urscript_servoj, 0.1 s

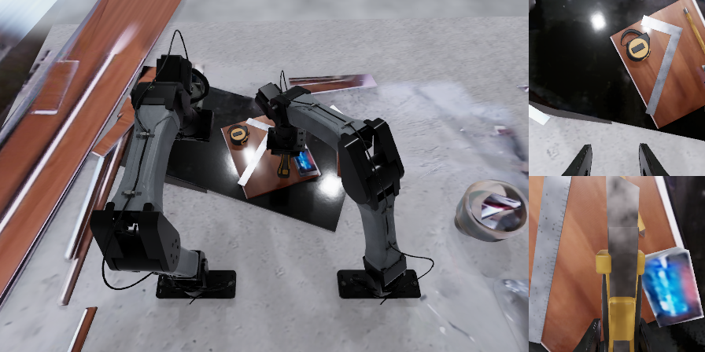R joints 34 119 97 -63 5 40, 355 -6 82, 12 -3 -99, -11 -99 2, 30. L joints -2 81 83 -69 3 5, 318 212 236, 40 -6 -91, -13 -99 1, 41. Camera -165 38 874, 49 2 -87, 0 -100 -2
servoj([0.5950, 2.0795, 1.7014, -1.1075, 0.0888, 0.7045]) # right
rq_move(171) # right
servoj([-0.0293, 1.4132, 1.4566, -1.1999, 0.0505, 0.0838]) # left
rq_move(142) # left

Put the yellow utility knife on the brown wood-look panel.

servoj([0.6499, 2.1221, 1.7504, -1.1053, 0.1257, 0.8155]) # right
rq_move(211) # right
rq_move(139) # left
